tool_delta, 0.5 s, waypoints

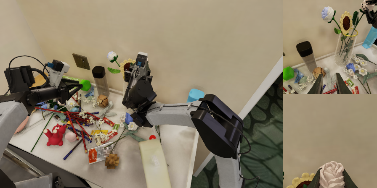R 7 375 524, 24 -24 94, 97 15 -21, 32. L -253 441 463, 68 32 67, 71 -2 -71, 24. Camera 704, 0 73 68, 100 0 0

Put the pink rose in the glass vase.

R466493491494497491493 L500500500500500500501
